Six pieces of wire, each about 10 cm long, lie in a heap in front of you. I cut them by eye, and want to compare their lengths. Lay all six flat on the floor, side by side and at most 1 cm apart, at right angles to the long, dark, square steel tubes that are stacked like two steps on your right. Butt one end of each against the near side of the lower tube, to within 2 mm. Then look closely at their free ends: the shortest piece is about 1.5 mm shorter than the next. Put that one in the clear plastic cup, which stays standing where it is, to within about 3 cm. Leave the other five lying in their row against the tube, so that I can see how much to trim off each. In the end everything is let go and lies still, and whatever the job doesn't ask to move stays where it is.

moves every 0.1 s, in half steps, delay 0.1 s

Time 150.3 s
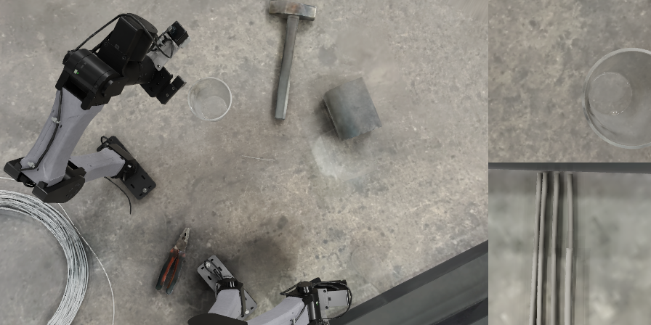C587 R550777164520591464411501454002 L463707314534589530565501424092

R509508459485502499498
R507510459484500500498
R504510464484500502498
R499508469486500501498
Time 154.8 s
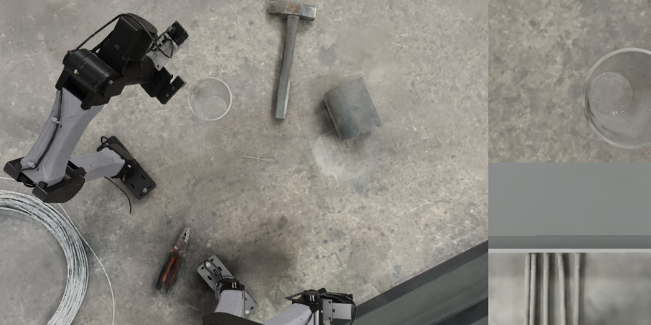C587 R554780156520589458410500457006 L463707314534589530565501424092

R491502498
R490492500
R489480505
R487466513499492502500
R487454522498482499500
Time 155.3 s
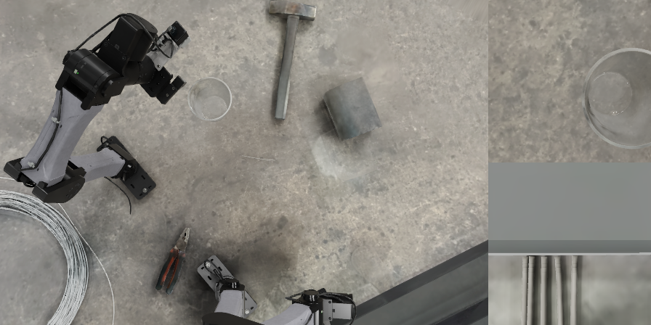C587 R554779155520588458410499456006 L463707314534589530565501424092

R477440540498470499500
R466434555494460501500
R452444567493458506500
R442456569492462508500
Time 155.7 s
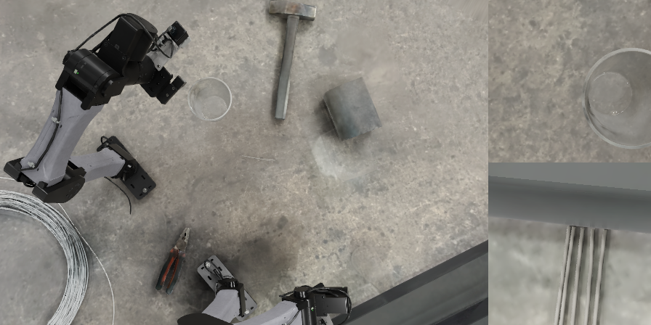C587 R554769163532586460417505444006 L463707314534589530565501424092

R438466566492468510500
R448478541494480510500
R450478541494486508500
R450476549495484503500
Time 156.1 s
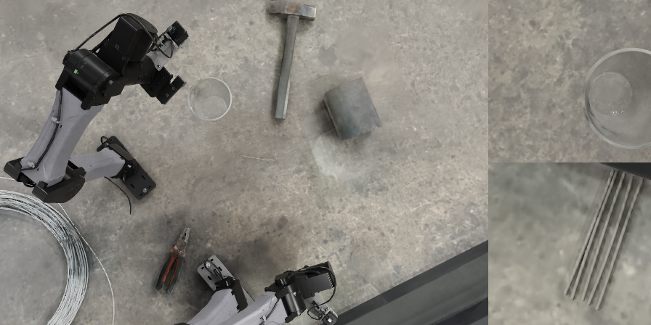C587 R548764174538586465430501428006 L463707314534589530565501424092

R448470568496478499500
R457474543498488499500
R457478537496492499500
R454480542496490499500
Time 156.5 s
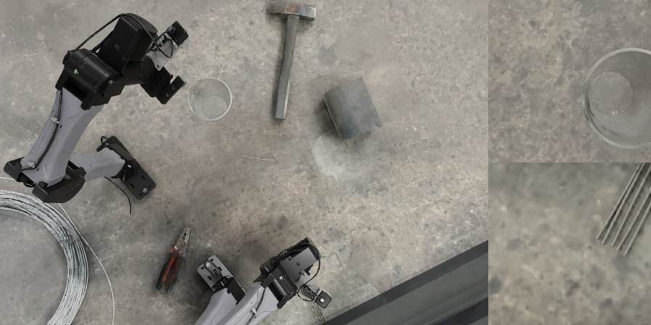C587 R543761185543585470441501419006 L463707314534589530565501424092

R448478560494482499500
R460484538494490499500
R459488534492492500500
R455490537492490500500
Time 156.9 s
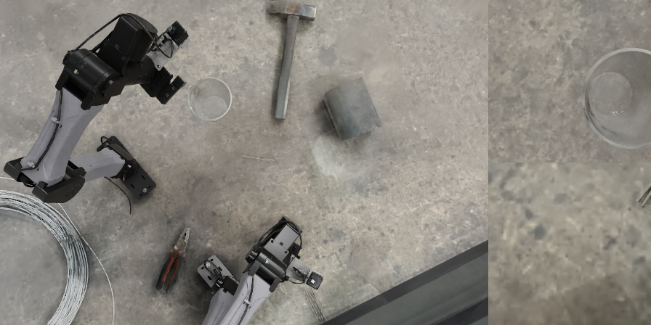C587 R537759196549584475452502412006 L463707314534589530565501424092

R451488555492482500500
R463488534494488499500
R464490531493490497500
R461490536491486498500
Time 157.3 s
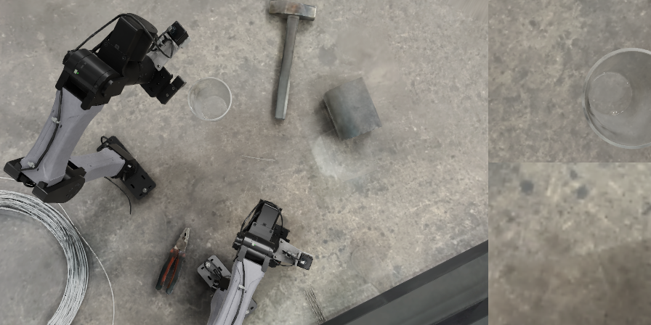C587 R531758207552583481462503407006 L463707314534589530565501424092

R455490554489480496500
R467492535491486498500
R469492532491488496500
R466492537491484496500
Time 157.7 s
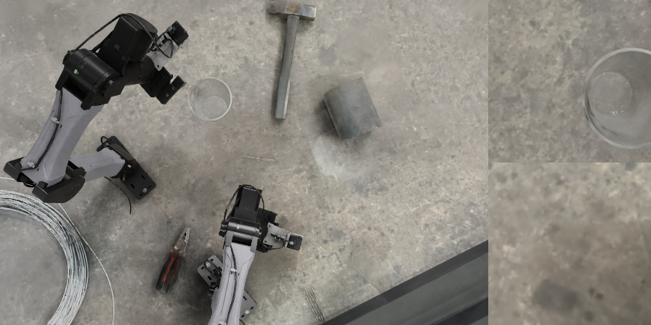C587 R526757217556582487473503404006 L463707314534589530565501424092

R458492555490478494500
R469494536491484496500
R471494536493484496500
R471494542492482494500
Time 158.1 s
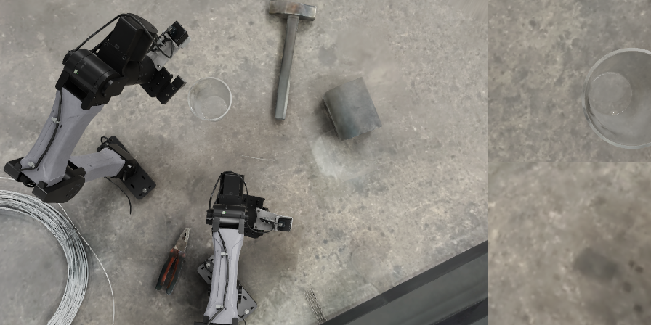C587 R520757227558581493485502401006 L463707314534589530565501424092

R461496561492476494500
R471498544493482496500
R474498545495482495500
R472496554496478493500
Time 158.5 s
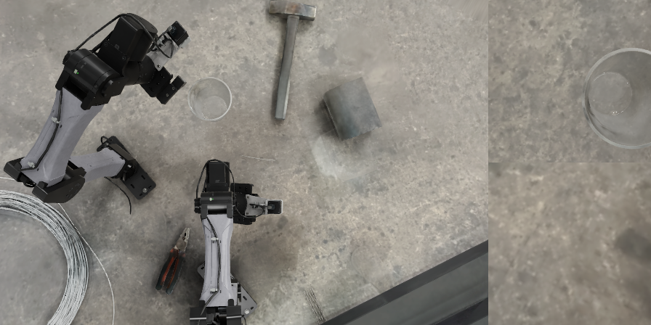C587 R515757236560580498495501400006 L463707314534589530565501424092

R462498573496472493500
R470500556497476495500
R474500554495476495500
R475498549494476493500
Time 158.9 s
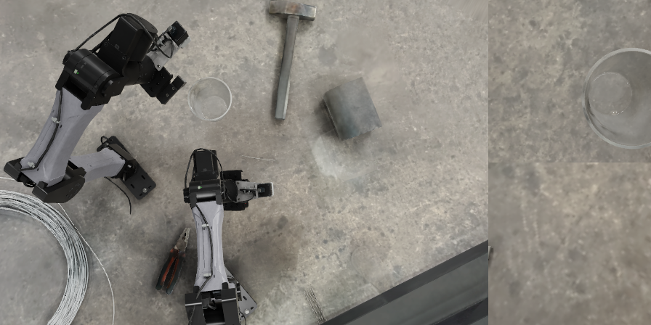C587 R509757246562578505506502400006 L463707314534589530565501424092

R472500556494474493500
R473502550494476493500
R480502538495480495500
R485500530497482495500
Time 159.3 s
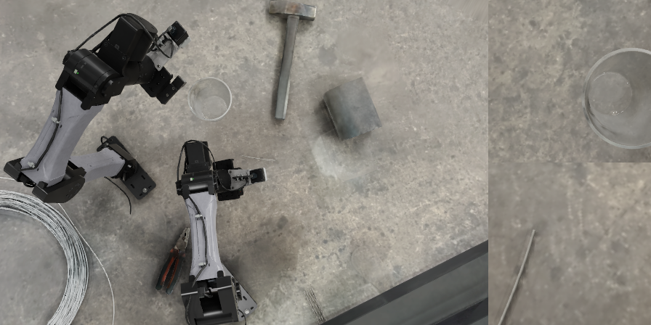C587 R506757253562577511516501401006 L463707314534589530565501424092

R487500524497484495500
R487500522495486495500
R487500522495488495500
R489500521495488495500
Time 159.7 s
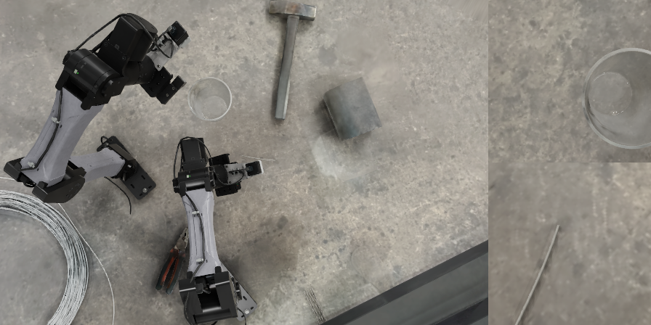C587 R504757258562577515522501403006 L463707314534589530565501424092

R490502519497488495500
R490502517497488495500
R491502513495490497500
R492502508495492497500
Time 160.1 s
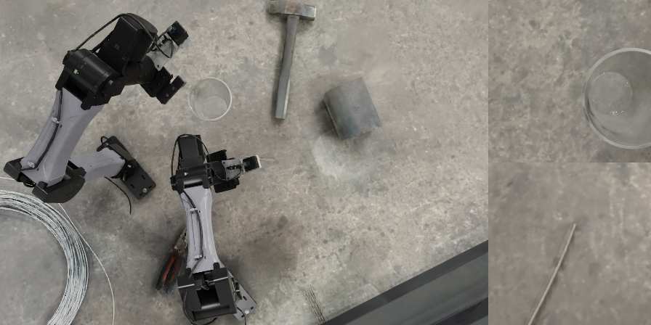C587 R502757260562576518526501403006 L463707314534589530565501424092

R495500505495494497500
R497502503495494497500
R496502501495496497500
R496502501495496497500
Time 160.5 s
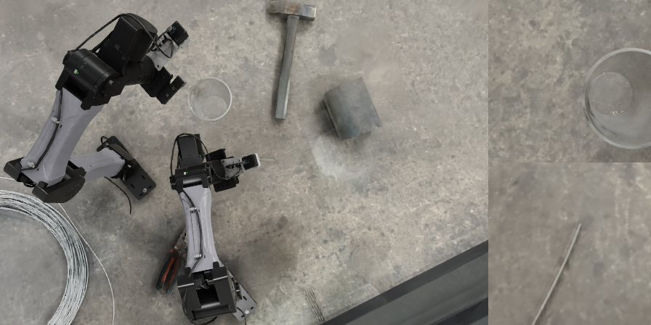C587 R502757261562576518527501404006 L463707314534589530565501424092

hold
hold
hold
hold
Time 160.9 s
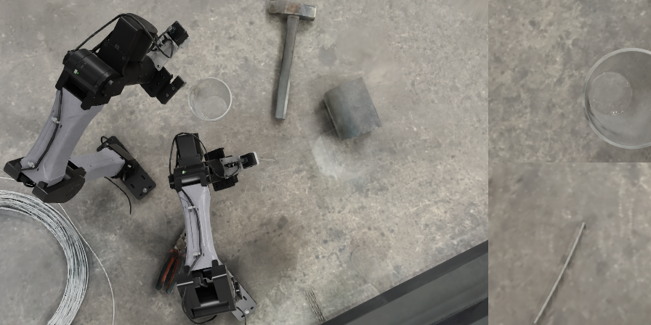C587 R502757262563576519529500404006 L463707314534589530565501424092

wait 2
R501500496
hold
R512516507498500500510
R523530519498500500510
R543548527500500500506
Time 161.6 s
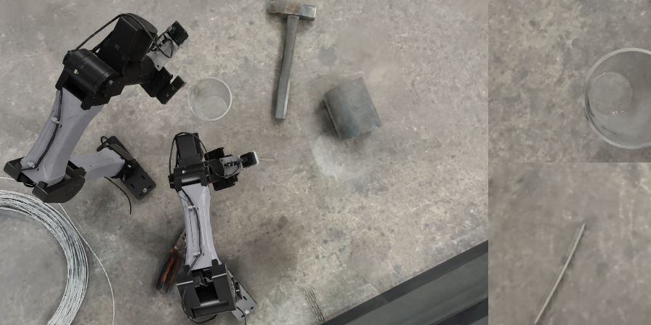C587 R502757262563575519529499404010 L463707314534589530565501424092

R563558530
R557550523507502503500
R555554522505502503500
R547552526507500504500
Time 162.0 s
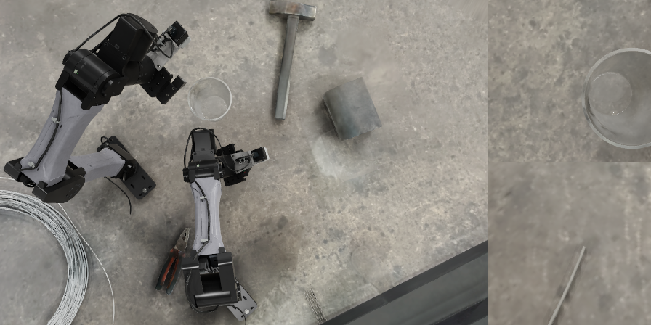C587 R509765264564575516529496404015 L463707314534589530565501424092

R547554524507500504500
R534542514505500505500
R524538515508500506500
R518536514508500506500
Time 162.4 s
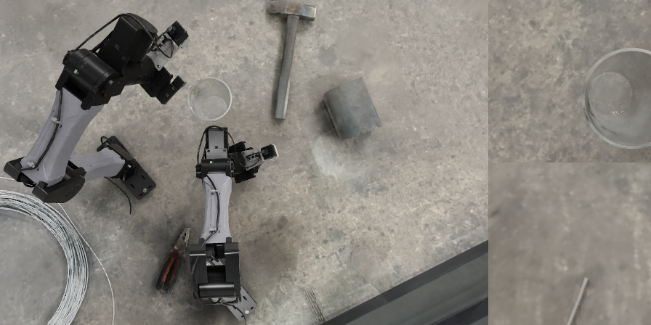C587 R516770266565574515529495404015 L463707314534589530565501424092

R519540510506500507500
R516536506506500507500
R513532503506500507500
R511530502506502509500
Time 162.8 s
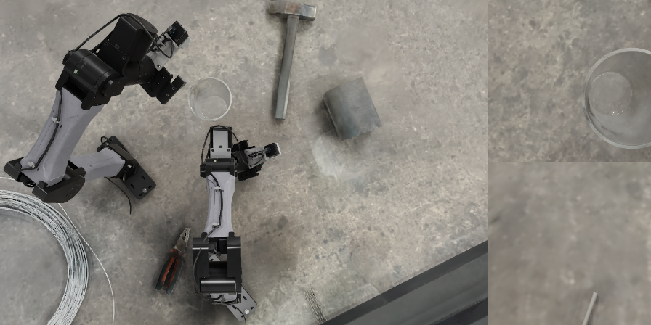C587 R518773267565574516529495405015 L463707314534589530565501424092

R510532500506502509500
R511534493504502509500
R508534490504502507500
R508530490506502507500
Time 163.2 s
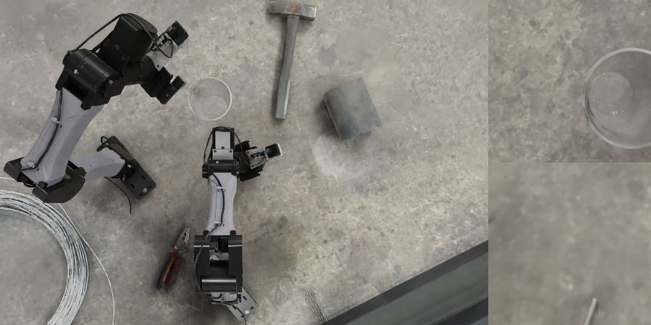C587 R519775267565574517529495405015 L463707314534589530565501424092

R505524495506502507500
R505520497506502507500
R506514501506502509500
R506514501506502509500
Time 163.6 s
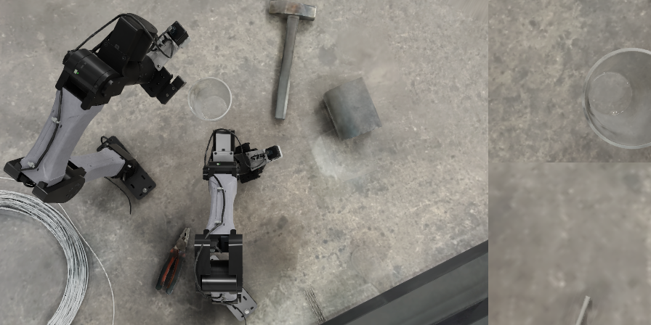C587 R519777266565574516530495405015 L463707314534589530565501424092

R506516499506502507500
R504514499506502507500
R502512500506502507500
R501506504505500505500
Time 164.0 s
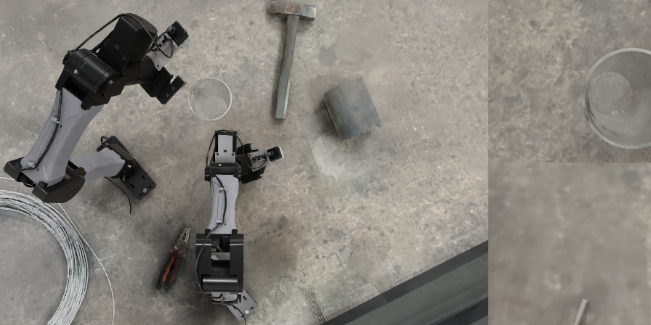C587 R520778266564575516529496404015 L463707314534589530565501424092

R499502504
hold
hold
hold
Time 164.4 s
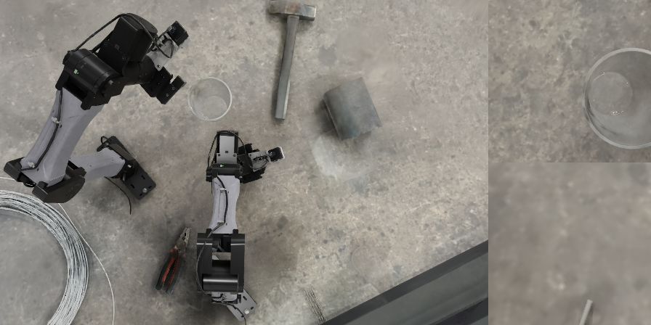C587 R520779266563576518529499404015 L463707314534589530565501424092

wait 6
R500500500
R500504500
R500508502
R499510504
R499512504
R499514502
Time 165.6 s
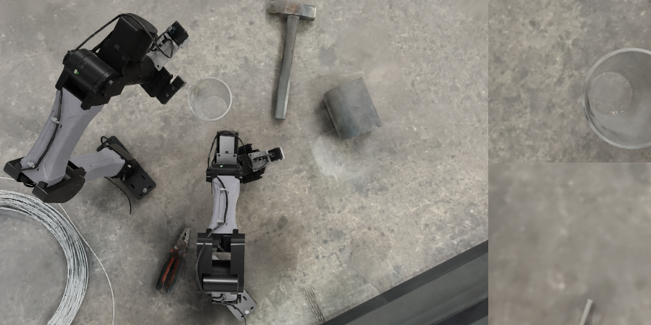C587 R520780266562576518529499404015 L463707314534589530565501424092

R500514502
R500514500
R500514500
R500514500
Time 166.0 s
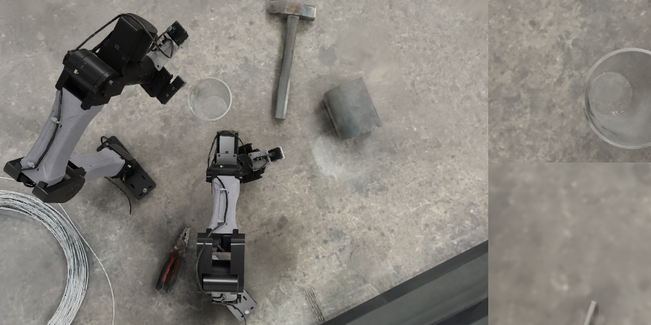C587 R520780267563576519529500404015 L463707314534589530565501424092

R500514498
R500514498
R500510498
R500504500
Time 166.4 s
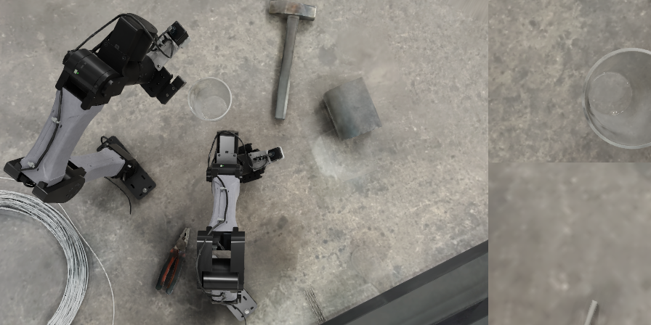C587 R520781267563576519529499404015 L463707314534589530565501424092

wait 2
R500504498
hold
R500504498
R498504499
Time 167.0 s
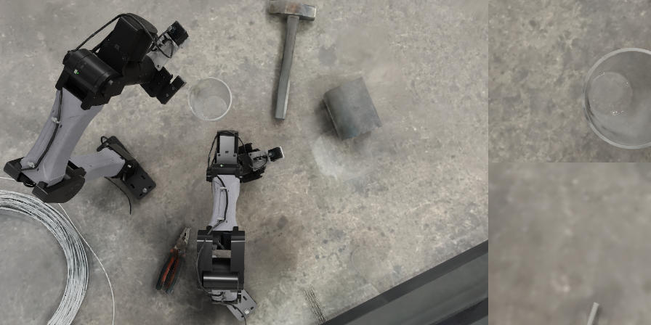C587 R520781267563575519529500404015 L463707314534589530565501424092

R498504499
R497504497
R499504496
R499504496496500501484
R499504496498500500484
R497502497
R497502497
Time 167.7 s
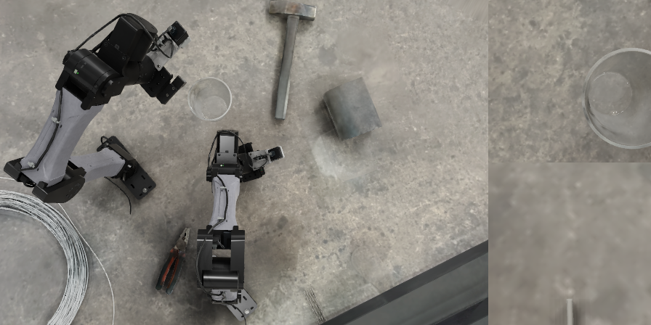C587 R520781267563575519529500404002 L463707314534589530565501424092

R499502496
R499502496
R499498496
R497496497
R499482496
R499468496
R499446496
R500424498
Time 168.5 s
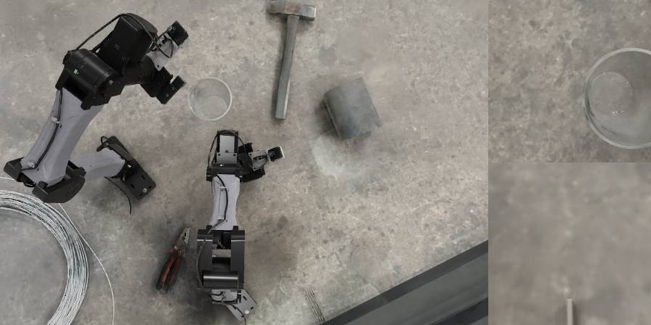C587 R520781266563576518529498404002 L463707314534589530565501424092

R499424506
R501428514510502500498
R502436518515502501498
R502446518515502501498
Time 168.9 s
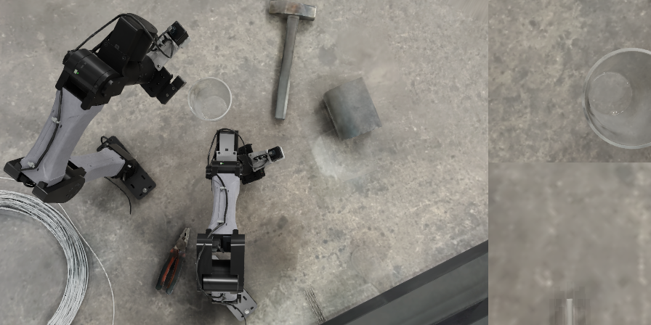C587 R520778265563577513529493405002 L463707314534589530565501424092

R502448518516502500498
R501446522518502498498
R501450522518502498498
R502462518514502499498
